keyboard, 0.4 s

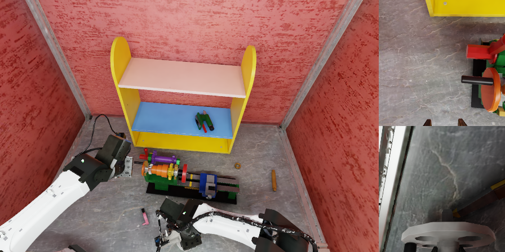R 15 830 172, -4 100 -5, -32 4 95, 18. L -227 660 382, -3 81 58, 100 4 -1, 22. Camera 882, 2 75 66, 100 -3 0

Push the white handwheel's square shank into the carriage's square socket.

R> a8 r14 w7 i8 e14 j4 x18
